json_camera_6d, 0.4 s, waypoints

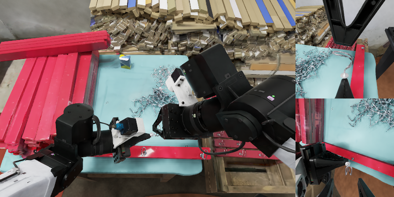R 38 69 417, -51 28 81, 86 12 49, 41. L -4 102 474, 91 -3 42, 22 89 -41, 1. Camera 569, 0 -48 -88
{"right": {"position": [0.038, 0.069, 0.417], "rotation": [-0.040, -0.952, 0.305, 0.860, 0.122, 0.495], "gripper": 0.041}, "left": {"position": [-0.004, 0.102, 0.474], "rotation": [0.356, -0.464, -0.811, 0.217, 0.885, -0.411], "gripper": 0.001}}

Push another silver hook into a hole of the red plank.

{"right": {"position": [0.029, 0.080, 0.442], "rotation": [-0.030, -0.950, 0.311, 0.867, 0.131, 0.482], "gripper": 0.042}, "left": {"position": [-0.004, 0.103, 0.474], "rotation": [0.356, -0.464, -0.811, 0.217, 0.885, -0.411], "gripper": 0.000}}
